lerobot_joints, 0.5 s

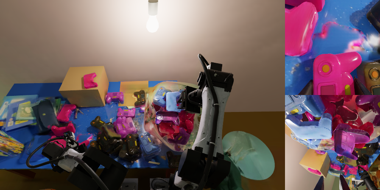R joints -19 86 101 -92 -28 77, 284 -156 282, 34 38 -86, -94 11 -32, 20. L joints 64 73 30 -24 26 34, 177 336 37, 55 13 -82, 38 -92 11, 57. Camera -105 -8 817, 64 2 -77, 0 -100 -3
{"right_j1.pos": -19.4, "right_j2.pos": 85.9, "right_j3.pos": 100.5, "right_j4.pos": -92.1, "right_j5.pos": -27.7, "right_j6.pos": 76.7, "right_grip.pos": 22, "left_j1.pos": 63.9, "left_j2.pos": 73.2, "left_j3.pos": 30.0, "left_j4.pos": -23.6, "left_j5.pos": 26.4, "left_j6.pos": 34.1, "left_grip.pos": 62}

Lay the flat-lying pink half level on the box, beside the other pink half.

{"right_j1.pos": -19.4, "right_j2.pos": 85.9, "right_j3.pos": 100.5, "right_j4.pos": -92.1, "right_j5.pos": -27.7, "right_j6.pos": 76.7, "right_grip.pos": 22, "left_j1.pos": 53.0, "left_j2.pos": 73.7, "left_j3.pos": 60.1, "left_j4.pos": -43.2, "left_j5.pos": 21.6, "left_j6.pos": 24.4, "left_grip.pos": 50}
